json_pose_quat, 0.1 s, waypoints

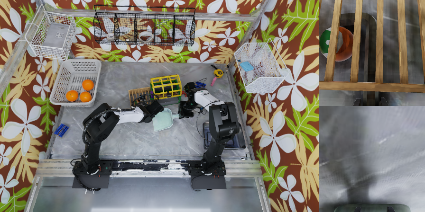R 304 -173 37, -6 33 -94, -99 -15 0, 24. L 344 47 19, 62 14 -77, 21 -98 -2, 16. Camera -161 -26 981, 49 -2 -87, 0 -100 2
{"right": {"position": [0.304, -0.173, 0.037], "rotation": [0.110, -0.748, 0.641, 0.132], "gripper": 0.024}, "left": {"position": [0.344, 0.047, 0.019], "rotation": [0.043, -0.937, -0.096, -0.333], "gripper": 0.016}}

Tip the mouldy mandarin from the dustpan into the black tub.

{"right": {"position": [0.304, -0.171, 0.042], "rotation": [0.098, -0.750, 0.643, 0.119], "gripper": 0.000}, "left": {"position": [0.342, 0.055, 0.021], "rotation": [0.047, -0.933, -0.108, -0.339], "gripper": 0.000}}
